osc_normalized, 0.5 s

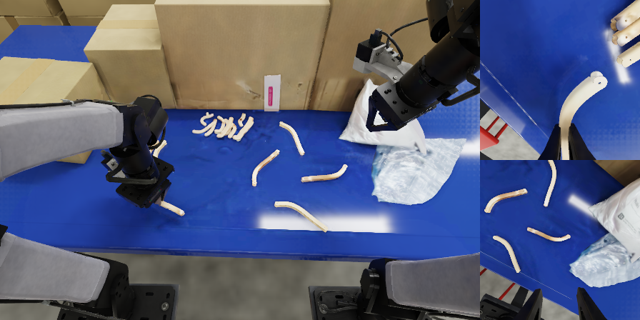R 273 -243 224, 29 10 -95, 51 -86 7, 36. L 208 194 39, 0 -1 -100, 88 -48 1, 9. Camera -75 3 562, 60 1 -80, 1 -100 -1

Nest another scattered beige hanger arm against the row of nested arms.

[0.024, 0.133, -0.353, -0.125, 0.103, 0.516, 0.22, 0.409, 0.036, 0.045, -0.004, 0.004, -0.586, 1.00]
